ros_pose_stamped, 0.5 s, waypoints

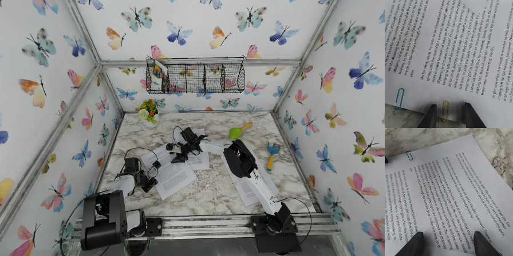R 357 178 16, -11 77 -63, 99 17 3, 60. L 216 272 15, 34 -35 -87, -70 -72 2, 33. Camera -122 73 873, 63 -2 -77, -2 -100 0
right_pose: {position: {x: 0.3570, y: 0.1779, z: 0.0163}, orientation: {x: -0.579, y: -0.694, z: -0.286, w: 0.318}}
right_gripper: {position: 0.0604}
left_pose: {position: {x: 0.2160, y: 0.2723, z: 0.0150}, orientation: {x: 0.897, y: -0.362, z: 0.230, w: 0.104}}
left_gripper: {position: 0.0327}

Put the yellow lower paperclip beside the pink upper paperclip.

right_pose: {position: {x: 0.3568, y: 0.1713, z: 0.0035}, orientation: {x: -0.593, y: -0.696, z: -0.270, w: 0.301}}
right_gripper: {position: 0.0595}
left_pose: {position: {x: 0.2179, y: 0.2758, z: 0.0104}, orientation: {x: 0.892, y: -0.372, z: 0.235, w: 0.101}}
left_gripper: {position: 0.0000}
